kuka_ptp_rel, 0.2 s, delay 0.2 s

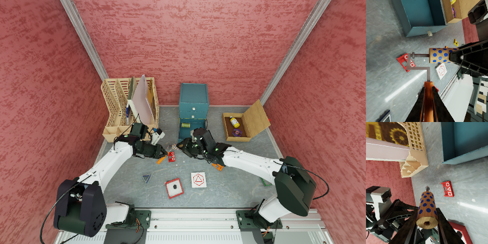R joints 46 97 63 -2 -15 72, 303 68 146, 36 73 -58, -13 -57 -81, 31. L joints -10 81 56 -47 40 1, 269 148 137, 12 -68 -72, -36 -71 61, 16. Camera -47 59 799, 63 -1 -78, 0 -100 1

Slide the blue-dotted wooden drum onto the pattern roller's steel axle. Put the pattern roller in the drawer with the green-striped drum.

R: PTP_REL {A1 0.28, A2 1.93, A3 1.01, A4 1.01, A5 0.21, A6 0.19}
R: GRIP(0.0)
L: PTP_REL {A1 0.10, A2 0.05, A3 0.07, A4 -0.15, A5 0.19, A6 0.26}
L: GRIP(0.0)
